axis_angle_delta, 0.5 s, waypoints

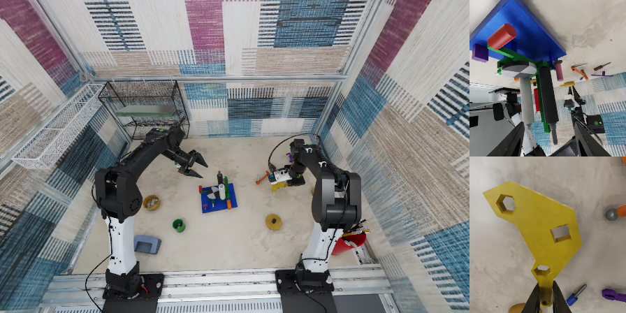R 371 -323 58, 3 2 -100, 100 9 3, 11. L 390 72 155, -18 -73 -66, 92 -37 16, 52. Camera -45 -60 794, 62 -1 -78, -3 -100 -1

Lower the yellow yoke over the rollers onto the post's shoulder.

right position: 3.3 7.0 6.9; rotation: 0.82 -0.56 0.09 27.1; gripper: 0.0
left position: -0.3 -1.1 9.6; rotation: -0.64 -0.74 -0.18 26.6; gripper: 5.3
